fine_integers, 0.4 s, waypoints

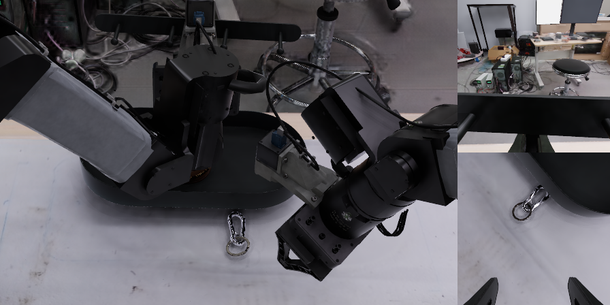R 206 -109 74, 24 32 -92, 79 -61 -1, 70. L 424 33 161, 99 7 -11, 7 -100 -1, 10. Camera -250 -15 699, 68 0 -73, 5 -100 4
20629,-10919,7404,-26067,-12766,-5396,6995,42429,3277,16142,-22968,-655,-20579,1012

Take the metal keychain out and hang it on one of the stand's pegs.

22636,-5147,8319,-29118,-8310,-5821,5370,46242,8935,18014,-22662,-593,-21213,0
